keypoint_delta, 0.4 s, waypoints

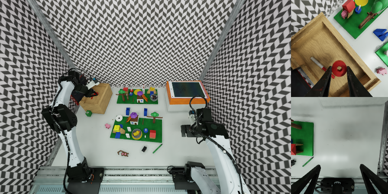R 267 640 255, 0 94 35, 100 0 0, 90. L -412 638 568, 35 86 37, 69 3 -73, 33. Camera 795, -1 77 64, 100 1 0

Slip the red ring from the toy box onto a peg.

R500500500504500500495500500 L598405418507494499537489495
